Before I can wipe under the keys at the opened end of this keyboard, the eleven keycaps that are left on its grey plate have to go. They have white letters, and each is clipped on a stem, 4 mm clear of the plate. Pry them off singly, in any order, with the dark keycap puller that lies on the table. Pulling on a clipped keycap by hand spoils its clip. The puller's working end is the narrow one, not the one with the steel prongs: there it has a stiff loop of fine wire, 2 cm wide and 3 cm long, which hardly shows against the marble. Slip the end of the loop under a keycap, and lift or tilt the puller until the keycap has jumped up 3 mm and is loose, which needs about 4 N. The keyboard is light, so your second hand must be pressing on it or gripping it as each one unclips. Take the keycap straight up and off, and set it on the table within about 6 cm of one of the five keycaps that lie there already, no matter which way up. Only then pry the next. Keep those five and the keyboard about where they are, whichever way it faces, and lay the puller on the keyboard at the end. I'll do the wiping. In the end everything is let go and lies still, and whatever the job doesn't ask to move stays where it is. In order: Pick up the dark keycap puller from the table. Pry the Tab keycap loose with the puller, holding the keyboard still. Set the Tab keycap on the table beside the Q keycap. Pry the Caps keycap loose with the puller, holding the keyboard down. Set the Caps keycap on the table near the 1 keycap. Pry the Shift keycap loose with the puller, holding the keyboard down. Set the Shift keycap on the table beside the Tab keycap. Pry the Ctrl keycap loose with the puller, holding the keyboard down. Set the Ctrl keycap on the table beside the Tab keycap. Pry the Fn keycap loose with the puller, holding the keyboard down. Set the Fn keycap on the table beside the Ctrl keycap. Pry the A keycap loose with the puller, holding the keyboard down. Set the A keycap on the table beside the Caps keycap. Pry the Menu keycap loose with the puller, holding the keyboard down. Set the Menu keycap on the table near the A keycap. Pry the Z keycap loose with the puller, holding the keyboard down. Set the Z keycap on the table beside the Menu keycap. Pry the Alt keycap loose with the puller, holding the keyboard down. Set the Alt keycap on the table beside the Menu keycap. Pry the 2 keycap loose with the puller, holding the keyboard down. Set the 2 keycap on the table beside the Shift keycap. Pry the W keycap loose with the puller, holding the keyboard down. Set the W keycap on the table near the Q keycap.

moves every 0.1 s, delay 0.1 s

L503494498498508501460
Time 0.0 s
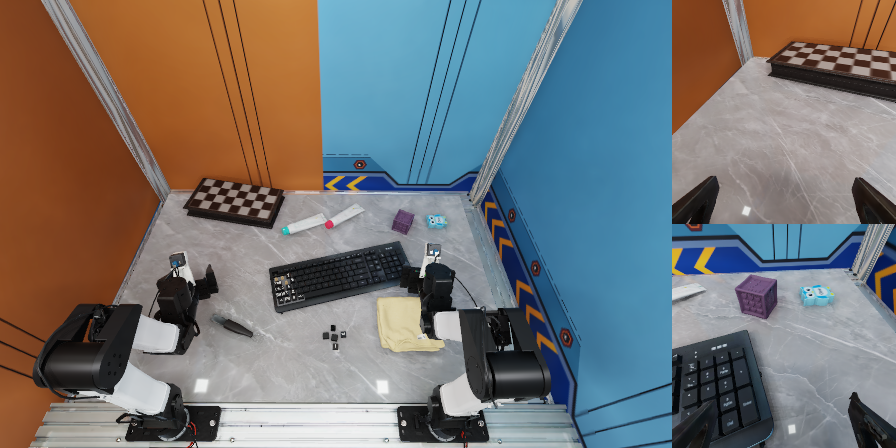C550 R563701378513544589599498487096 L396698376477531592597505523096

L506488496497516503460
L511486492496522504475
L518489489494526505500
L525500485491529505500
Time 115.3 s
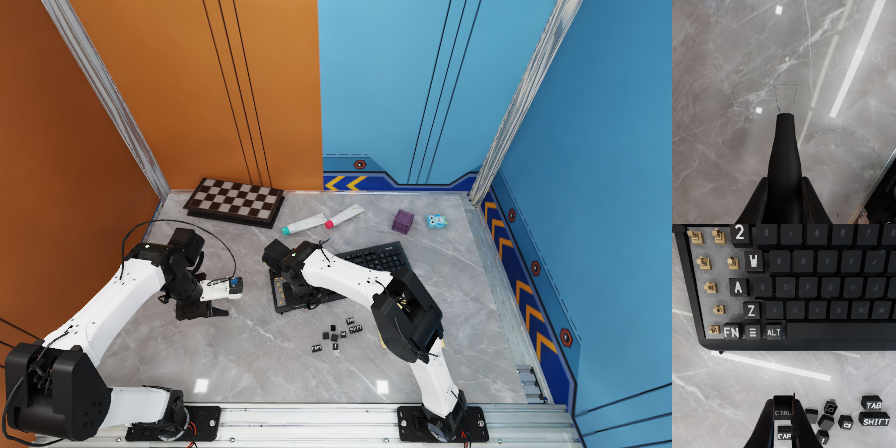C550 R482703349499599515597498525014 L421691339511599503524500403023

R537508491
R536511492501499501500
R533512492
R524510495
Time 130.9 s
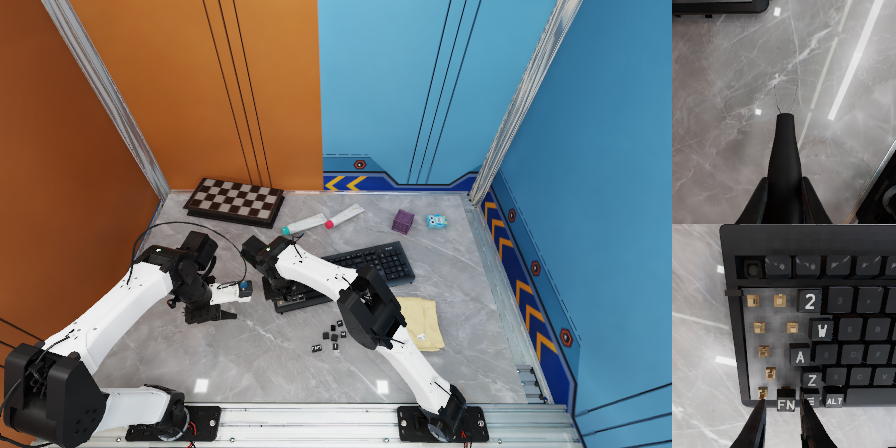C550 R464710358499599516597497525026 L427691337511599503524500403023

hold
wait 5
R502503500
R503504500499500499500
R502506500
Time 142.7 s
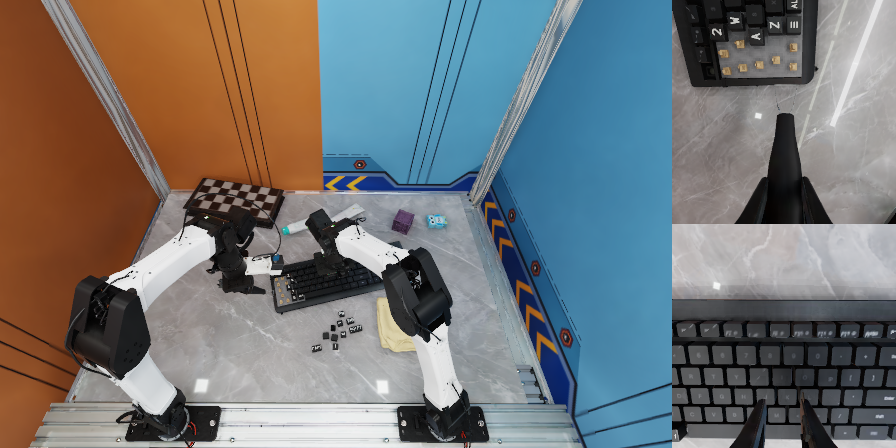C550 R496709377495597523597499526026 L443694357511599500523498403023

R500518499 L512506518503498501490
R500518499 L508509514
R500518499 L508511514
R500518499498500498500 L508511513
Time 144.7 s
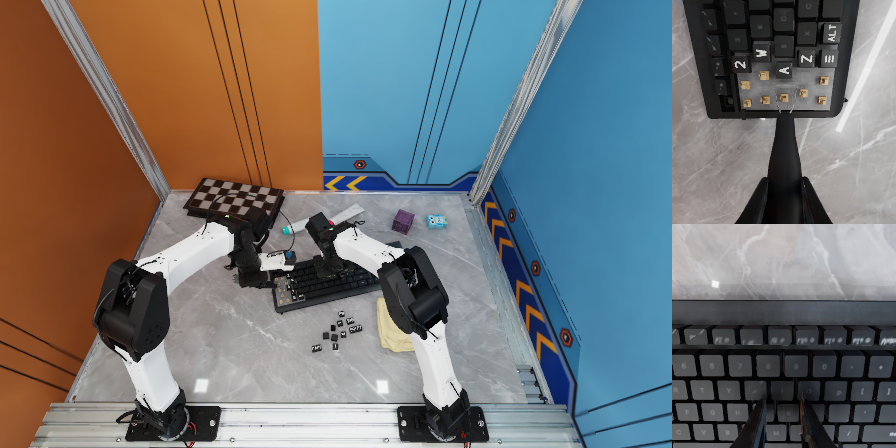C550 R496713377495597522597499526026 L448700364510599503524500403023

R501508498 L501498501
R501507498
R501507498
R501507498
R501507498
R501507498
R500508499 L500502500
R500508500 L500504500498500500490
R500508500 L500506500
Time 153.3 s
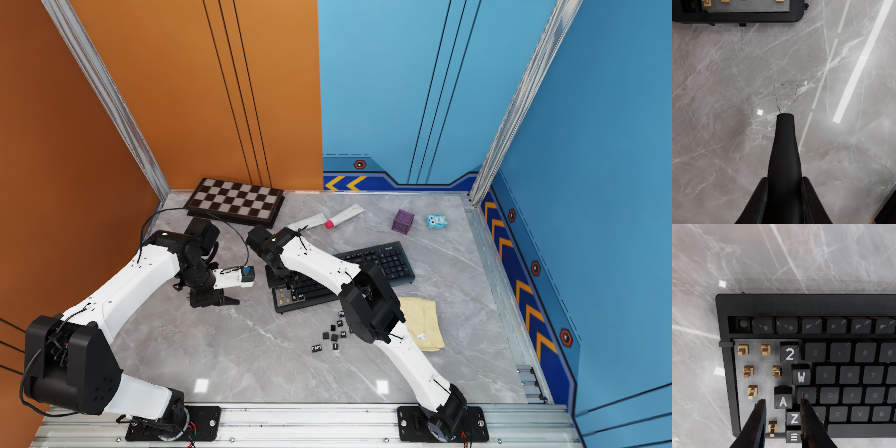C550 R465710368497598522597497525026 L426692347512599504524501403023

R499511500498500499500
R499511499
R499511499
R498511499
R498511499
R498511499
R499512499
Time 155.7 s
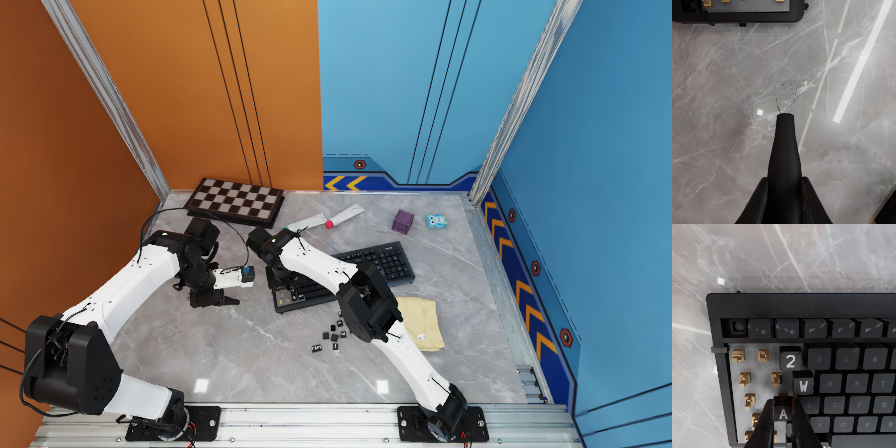C550 R464711368497598520597497525014 L426692347512599504524501403023

R499467501505500505500
R499473501504500504500
R499479501503500503500
R499481501503500503500
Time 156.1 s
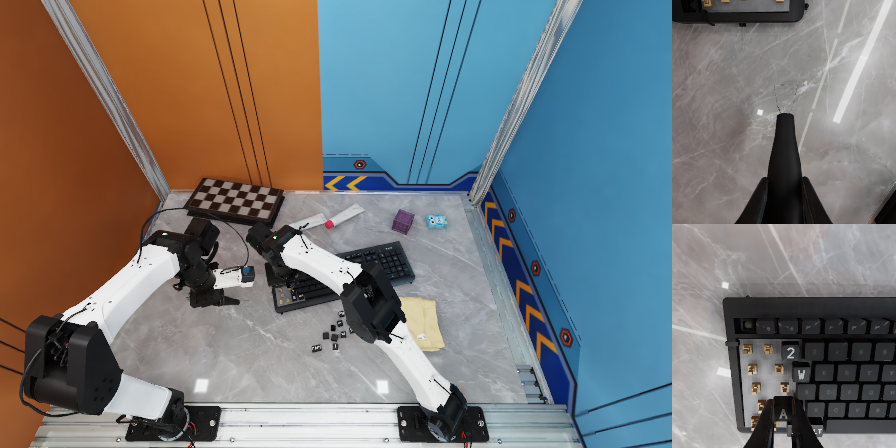C550 R464708369496597522597499525014 L426692347512599504524501403023

R499481501503500503500
R499482501503500503500
R499485501503500502500
R500494500
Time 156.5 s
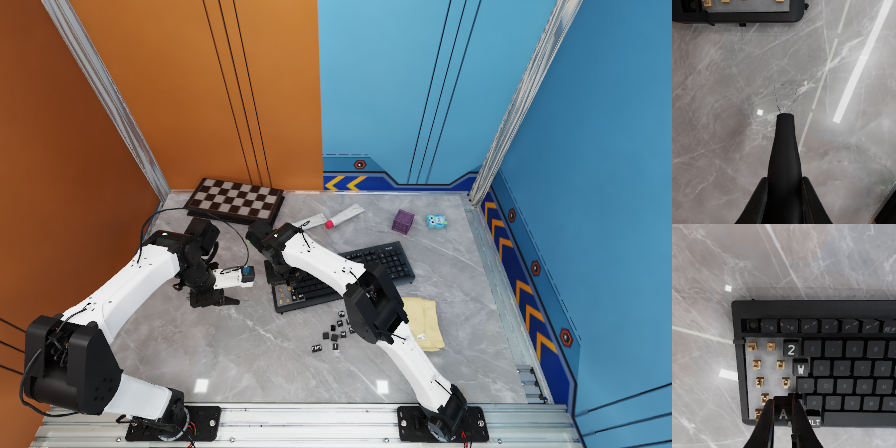C550 R464702369492597524597501525014 L426692347512599504524501403023

R501503500
R501507499
R501507499
R501506500
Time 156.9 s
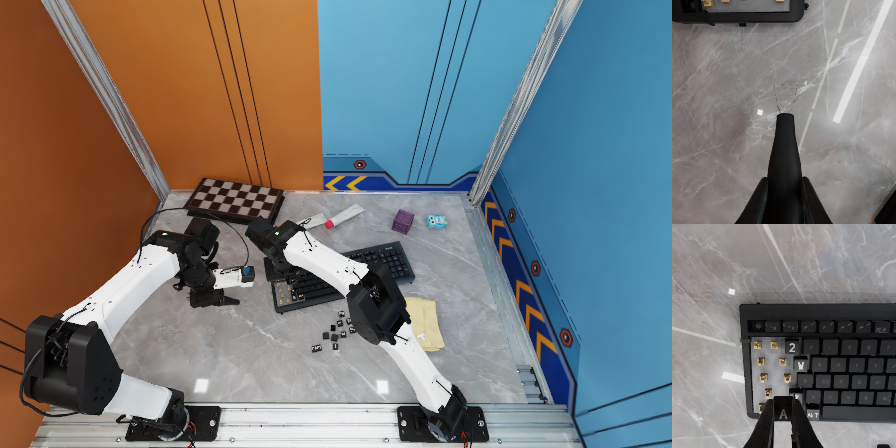C550 R464701369492597525597501525014 L426692347512599504524501403023

R501505501
R501505501
R500505500
R500505500
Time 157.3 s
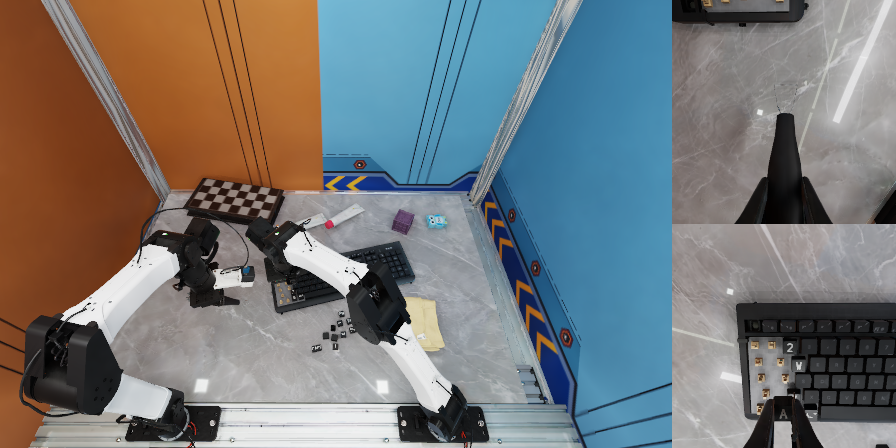C550 R464702369493597525597501525014 L426692347512599504524501403023

R499504500
R500503501
R506501487499500499500
R513498474
R514493472
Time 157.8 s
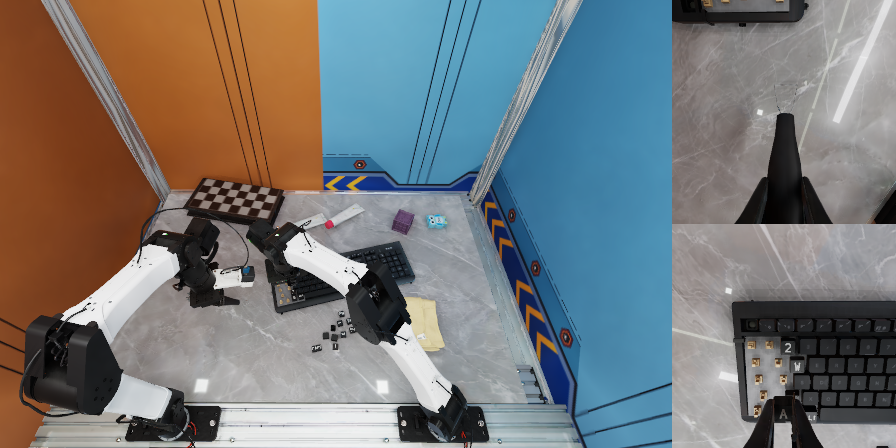C550 R468707366497598522597497525014 L426692347512599504524501403023

R509480469501500503500
R504474470504500506500
R508480466503501505500
R511488464502501504500
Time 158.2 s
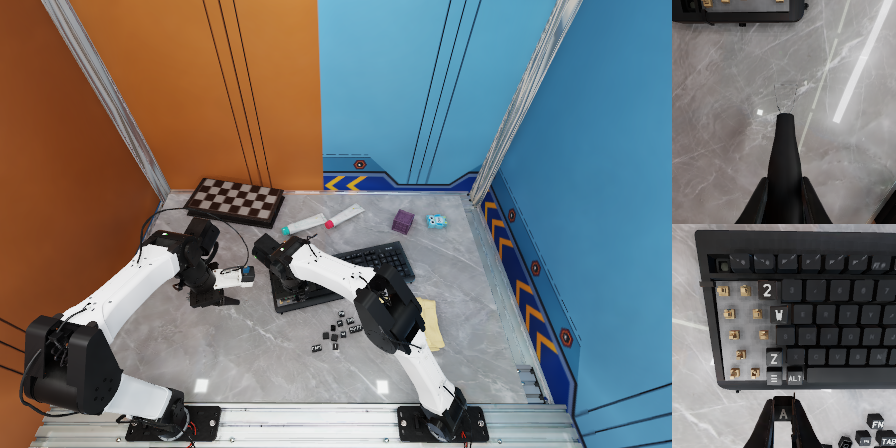C550 R473705354498598520596496526014 L426692347512599504524501403023

R511493464501501503500
R511495466501502503500
R511498466502502503500
R510500468502502504500
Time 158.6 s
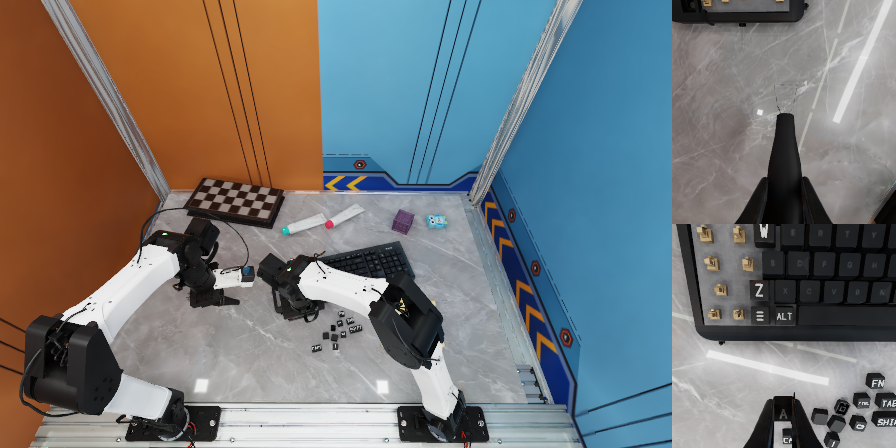C550 R479707342500598519596495526014 L426692347512599504524501403023

R509502471502502503500
R504499480502502504500
R500501487502502504500
R499502491502502504500
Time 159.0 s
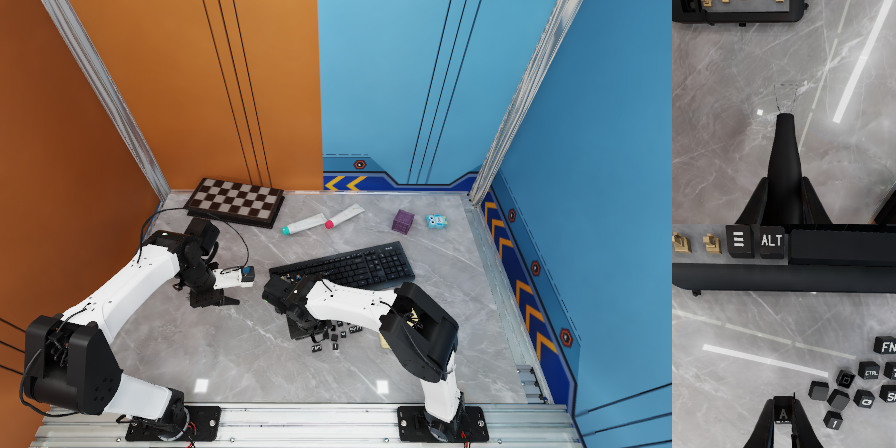C550 R483710334500598519596495526014 L426692347512599504524501403023

R499503493502501504500
R498502494502501504500
R497499495503501504500
R496497496503501504500
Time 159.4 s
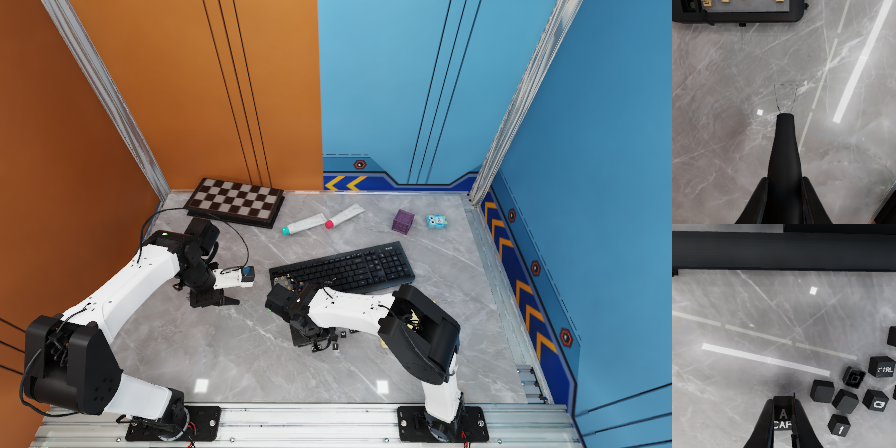C550 R484715331500598519597495525014 L426692347512599504524501403023

R496497498502501504500
R496497499502501503500
R496499500502501503500
R497499500
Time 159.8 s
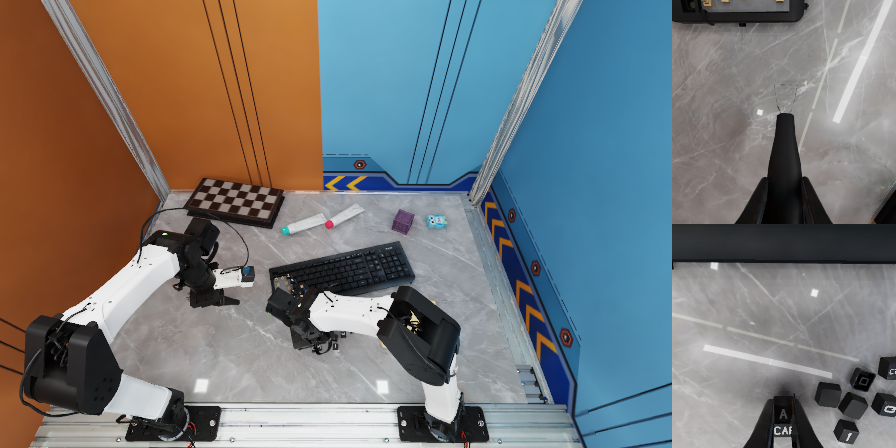C550 R483716331499598520597496525014 L426692347512599504524501403023

R498498499
R498496499
R498496499
R499496498
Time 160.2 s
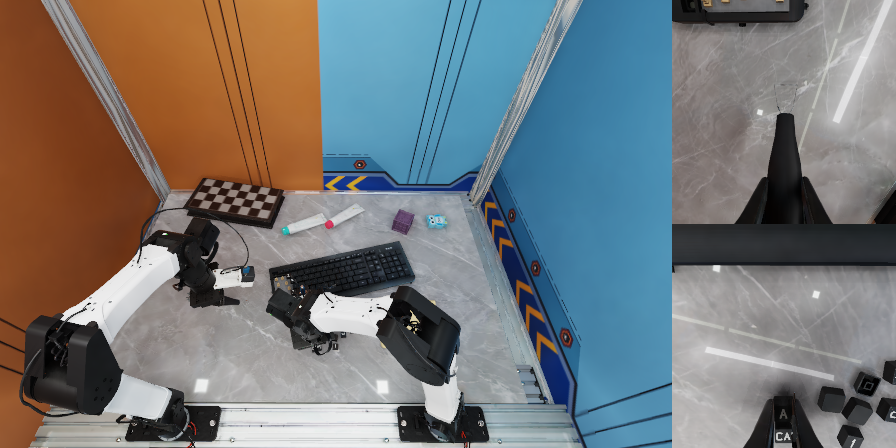C550 R483717331498598520597497525014 L426692347512599504524501403023

R499496498
R499496499
R500496500
R500496500
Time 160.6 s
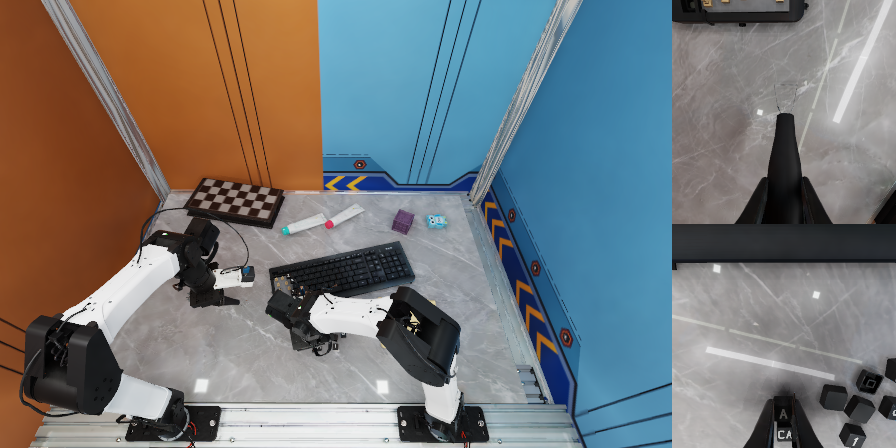C550 R483716331497598521597497525014 L426692347512599504524501403023

R500497500
hold
hold
hold
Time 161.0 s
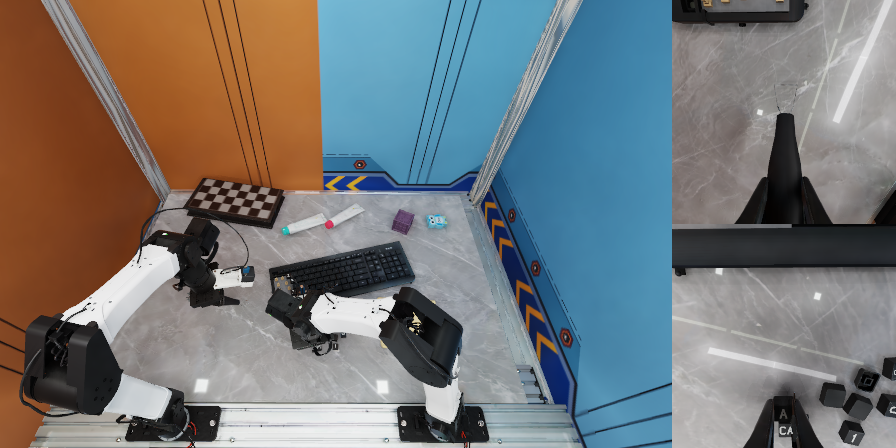C550 R483715331497598521597498524014 L426692347512599504524501403023

R501499500500499500514
R500498500500499500512
R497483502502499504507
R494468503505499508500
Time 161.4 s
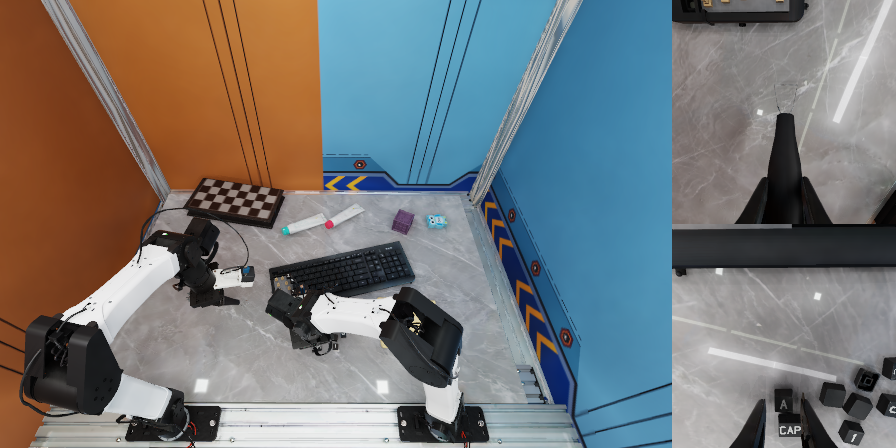C550 R483715331496598521597498524026 L426692347512599504524501403023

R491456505507499512500
R493465504506499510500
R500471511502499504500
R505475517
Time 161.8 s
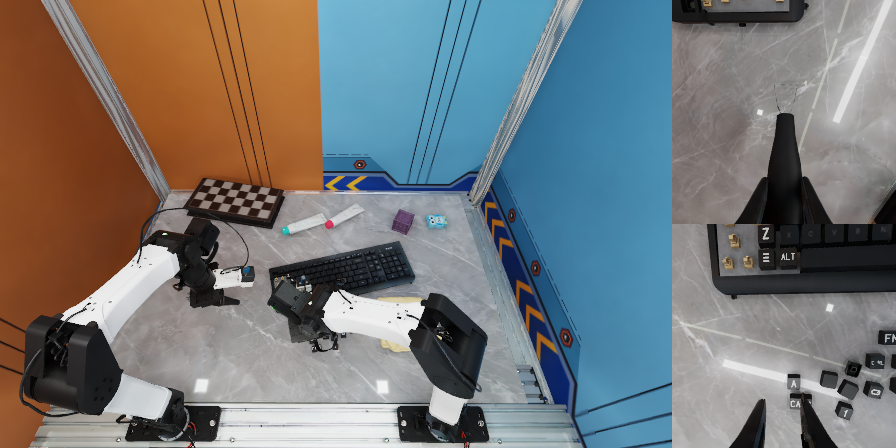C550 R481702332485595528597508525026 L426692347512599504524501403023

R505478518
R507481528498499498500
R511489533496498497500
R512493536495497496500
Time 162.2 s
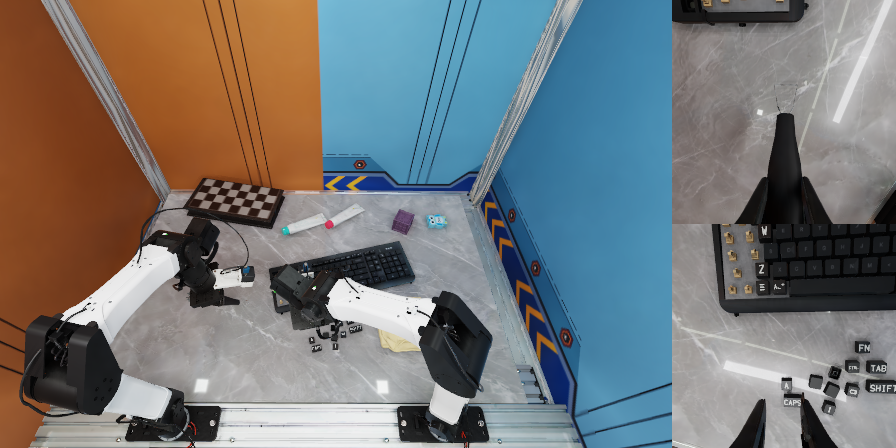C550 R483695340487595529597507523026 L426692347512599504524501403023

R513502538494496495500
R513508537493495494500
R512510535493495495500
R511511537493495495500
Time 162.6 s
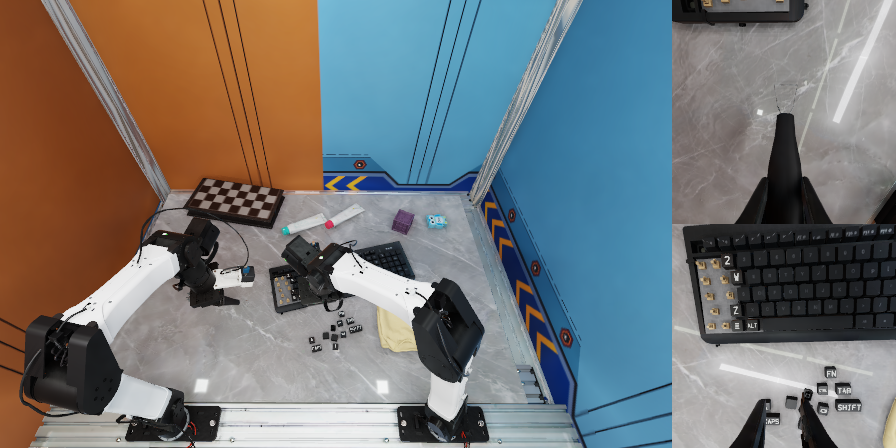C550 R489694353492596525598503521026 L426692347512599504524501403023

R511513537493495496500
R510514536493495496500
R512518536493496496500
R512521536493496496500
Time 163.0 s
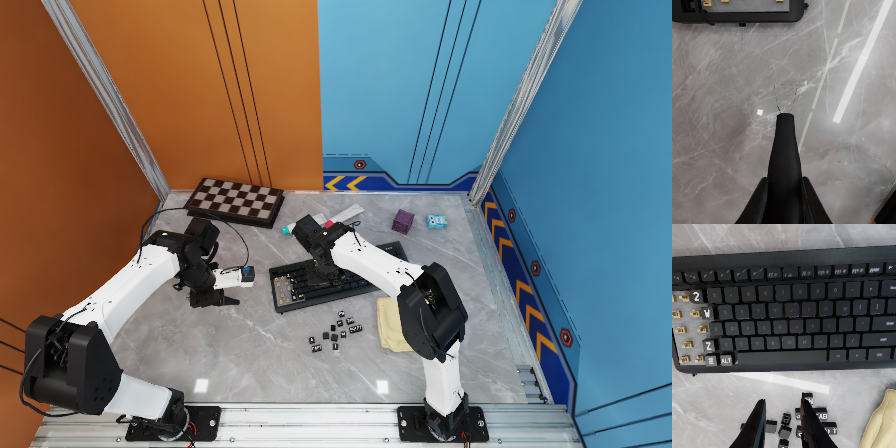C550 R493696365496598522598499521026 L426692347512599504524501403023

R511522534493496497500
R510528531494496498500
R509534527495496499500
R504533517496496500500 L515500505
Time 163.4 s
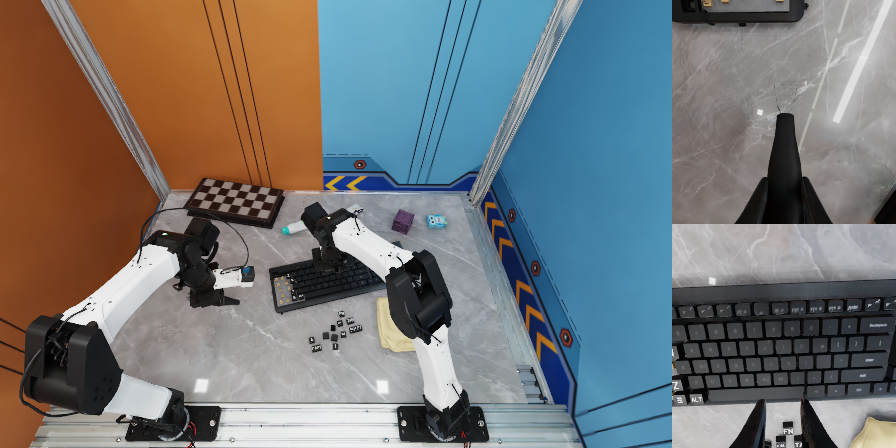C550 R497702375500598517598496522026 L426692347512599504524501403023

R499529512498496502500 L529499510
R495519508499496503500 L527499511
R495518506499497503500 L531498516
R497519504498498502500 L533498518502497500490
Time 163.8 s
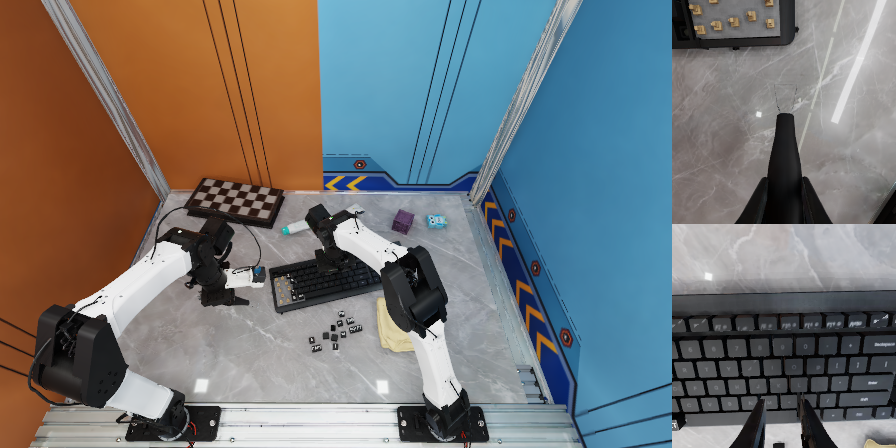C550 R498706377499598517597496524026 L434692347512599501522499402023

R498520503498498501500 L535498520503497500490
R499521502497498501500 L536503518503498501490
R499521502497498501500 L531505517503496501490
R499521502497498501500 L528506517503496501490
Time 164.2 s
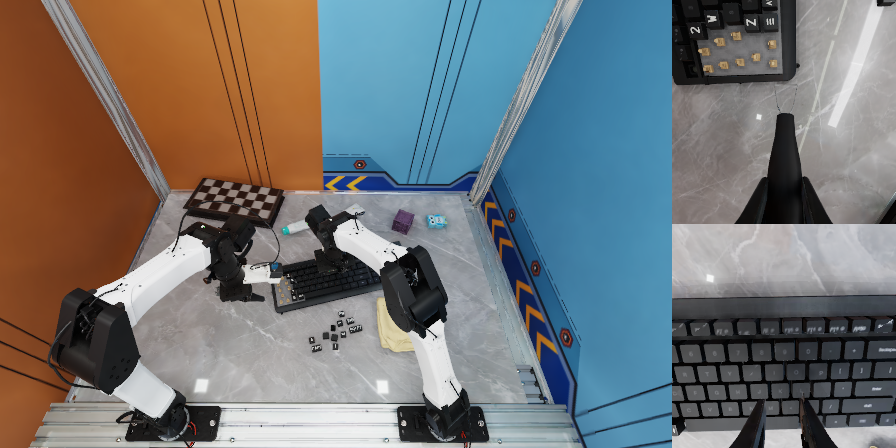C550 R497707377499598518597497524026 L444693351511599501521498402023

R499521501497498501500 L525505517503497500490
R499520501497498501500 L518502515503497500490
R499520501497499501500 L513504513504497500490
R499519502497499501500 L510506511504498500490
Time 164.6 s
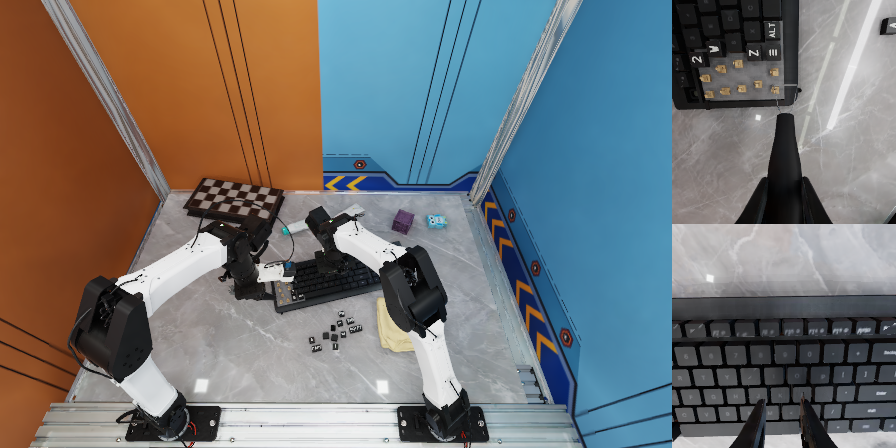C550 R497709377499598518597497524026 L450695353511599500523498403023

R499520502497499501500 L509508509504498500490
R499520501497499501500 L507511507
R500520501497499501500 L506513505
R500520501496499501500 L505514505
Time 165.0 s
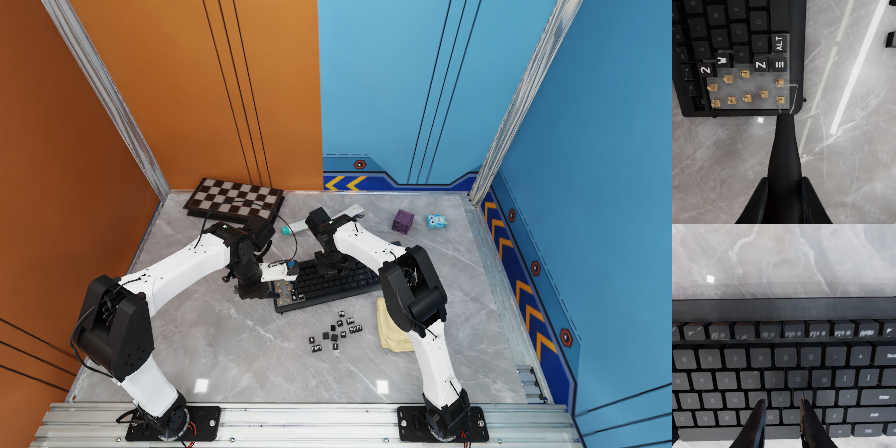C550 R497710377499598518597497524026 L452697354512599503523500403023

R499519501497499501500 L505514505
R499518501497499501500 L504511505
R500517501497499501500 L504508504
R500517501497499501500 L503506504
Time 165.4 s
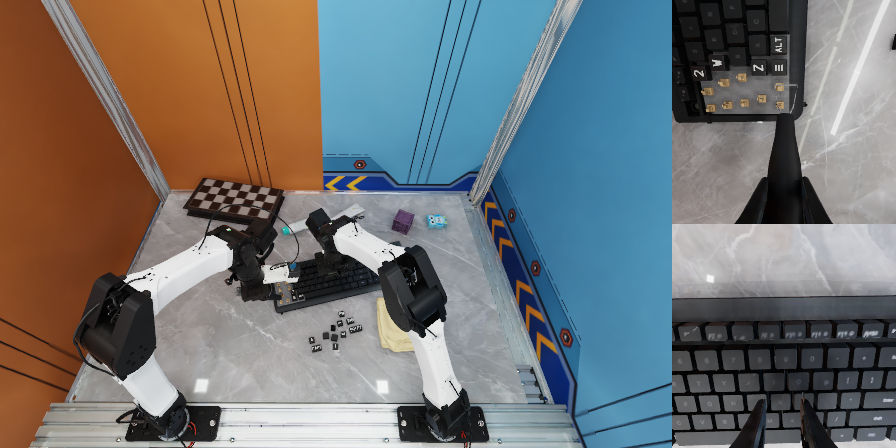C550 R497711377499598518597497524026 L452699354512599503524500403023

R500516501497499501500 L502505504
R500516501497499501500 L502505503
R500514501497499500500 L502505503
R501509501 L501505503
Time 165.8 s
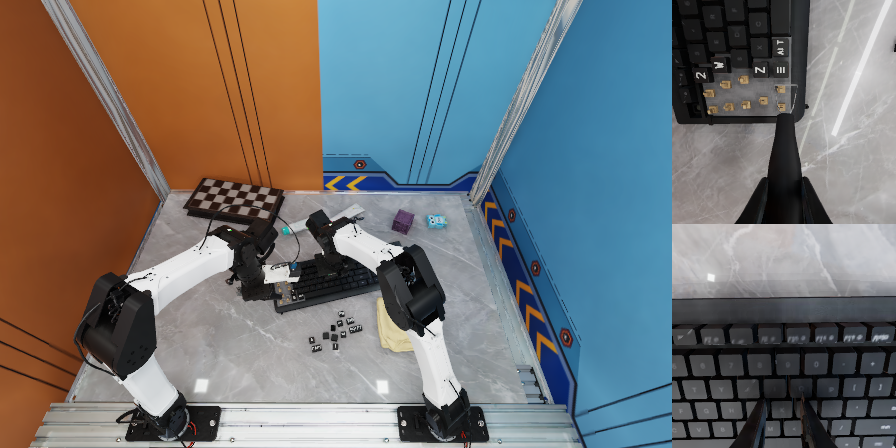C550 R497713378498599517597498524026 L453699354512599504524501403023

R500507501 L501503502
R500507501
R500507501
R501507500
